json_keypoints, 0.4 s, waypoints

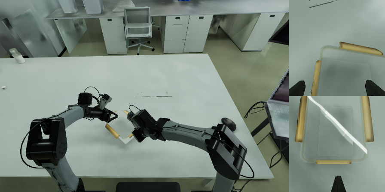R 296 56 113, 41 44 -80, 72 -69 -1, 0. L 423 214 107, 40 -65 -65, -63 -71 31, 87. Camera -106 -6 817, 69 2 -72, 1 -100 -3
{"right": {"points": [246.2, 3.3, 208.5, 288.7, 62.9, 112.9, 303.1, 49.1, 112.8]}, "left": {"points": [374.4, 291.5, 184.5, 388.9, 175.8, 123.9, 456.8, 251.9, 90.1]}}

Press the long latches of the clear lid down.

{"right": {"points": [332.8, -30.3, 217.3, 360.1, 53.9, 135.7, 378.0, 45.0, 135.0]}, "left": {"points": [327.8, 310.9, 195.0, 349.4, 199.5, 133.5, 410.7, 267.1, 106.3]}}
